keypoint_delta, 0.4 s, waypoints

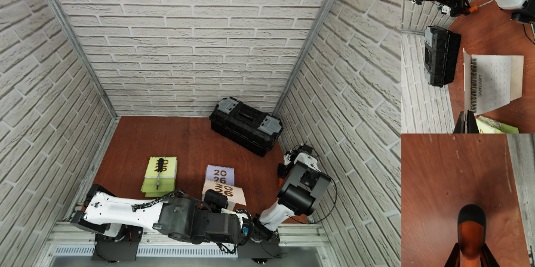R 438 826 382, 4 99 15, 95 1 -31, 23. L 80 566 183, 49 63 61, -19 75 -63, 2. Camera 876, 1 77 63, 100 -1 0

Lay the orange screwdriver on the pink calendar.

R457444499524500495480500509 L512536602498485519494491513
